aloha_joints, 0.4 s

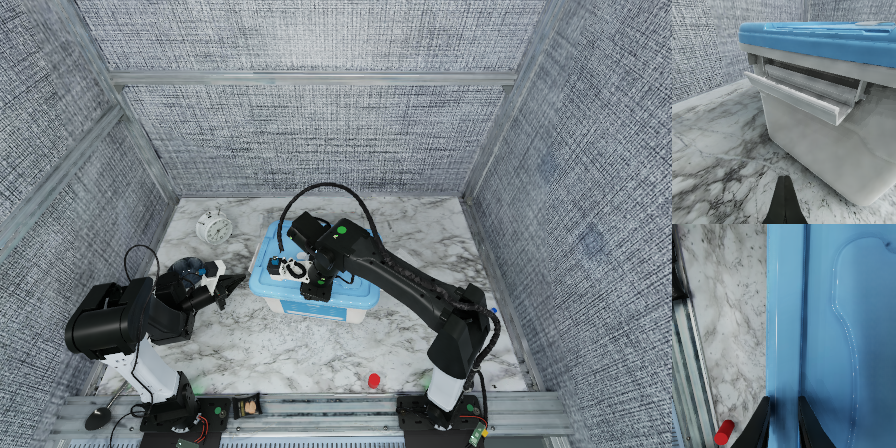R joints 50 100 99 -72 -11 -30, 222 8 203, 5 33 -94, 99 -15 0, 20. L joints 11 101 18 66 62 17, 326 214 98, 60 -79 -14, -80 -61 -2, 0. Camera -131 -53 877, 64 -1 -77, -1 -100 0
[0.194, 1.763, 0.306, 1.145, 1.086, 0.301, 0.00, 0.865, 1.752, 1.735, -1.260, -0.185, -0.530, 0.22]

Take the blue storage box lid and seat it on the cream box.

[0.194, 1.763, 0.306, 1.145, 1.086, 0.301, 0.00, 0.864, 1.748, 1.679, -1.202, -0.184, -0.523, 0.00]
